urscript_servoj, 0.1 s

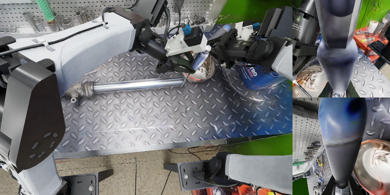R joints -21 88 54 -18 -40 36, 388 -261 138, 67 43 -60, -35 -54 -77, 21. L joints -36 118 93 -34 64 61, 286 -171 180, -35 -86 -38, -91 41 -9, 21. Camera 59 0 552, 37 -8 -93, -10 -99 5
servoj([-0.3601, 1.5327, 0.9455, -0.3102, -0.6937, 0.6242]) # right
rq_move(197) # right
servoj([-0.6363, 2.0553, 1.6286, -0.5887, 1.1174, 1.0645]) # left
rq_move(196) # left

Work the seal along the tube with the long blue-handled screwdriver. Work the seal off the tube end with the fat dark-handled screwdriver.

servoj([-0.3361, 1.4677, 0.8794, -0.3203, -0.5617, 0.8747]) # right
rq_move(255) # right
rq_move(255) # left
